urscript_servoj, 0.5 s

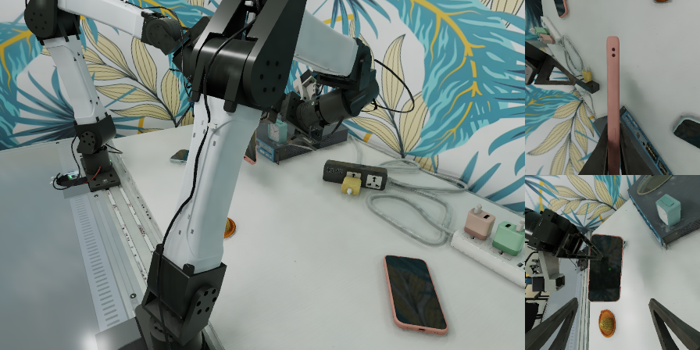R joints 18 112 94 -66 -60 -40, 330 -50 177, -22 84 -49, 78 -15 -60, 93. L joints -40 81 63 -33 0 96, 295 58 168, 47 -41 -78, -53 57 -62, 12. Camera -59 -598 432, 48 74 -48, 84 -54 0
servoj([0.3089, 1.9602, 1.6469, -1.1498, -1.0427, -0.7063]) # right
rq_move(0) # right
servoj([-0.7020, 1.4089, 1.0972, -0.5700, 0.0019, 1.6750]) # left
rq_move(223) # left

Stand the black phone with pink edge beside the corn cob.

servoj([0.1591, 1.8879, 1.5263, -1.2424, -0.8419, -0.8532]) # right
rq_move(1) # right
servoj([-0.8358, 1.4294, 1.1646, -0.6997, -0.0748, 1.3439]) # left
rq_move(255) # left
